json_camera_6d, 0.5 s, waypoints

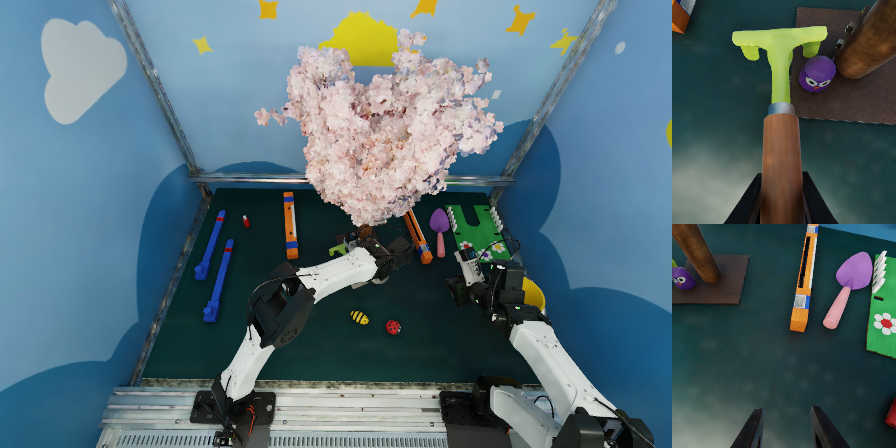R 329 158 843, -25 -14 96, 95 -24 21, 33. L 60 140 905, -22 14 97, 91 -33 26, 22. Camera 870, 1 -64 -77
{"right": {"position": [0.329, 0.158, 0.843], "rotation": [-0.204, -0.959, -0.197, 0.946, -0.245, 0.210], "gripper": 0.033}, "left": {"position": [0.060, 0.140, 0.905], "rotation": [-0.356, -0.933, 0.048, 0.907, -0.333, 0.257], "gripper": 0.022}}

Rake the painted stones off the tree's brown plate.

{"right": {"position": [0.329, 0.158, 0.843], "rotation": [-0.204, -0.959, -0.198, 0.947, -0.245, 0.210], "gripper": 0.033}, "left": {"position": [0.064, 0.143, 0.920], "rotation": [-0.350, -0.937, 0.018, 0.896, -0.329, 0.297], "gripper": 0.000}}
